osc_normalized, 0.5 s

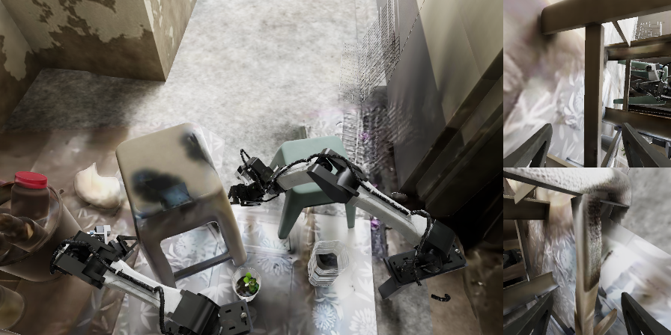R 421 134 129, 13 66 -74, 7 -75 -66, 75. L 362 510 119, 44 -74 -51, 7 -54 84, 75. Camera -163 238 1264, 53 -15 -84, -27 -96 0

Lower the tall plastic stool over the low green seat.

[0.003, 0.000, -0.001, 0.000, 0.000, 0.000, -0.60, -0.009, -0.002, 0.002, 0.006, 0.000, 0.003, -0.60]
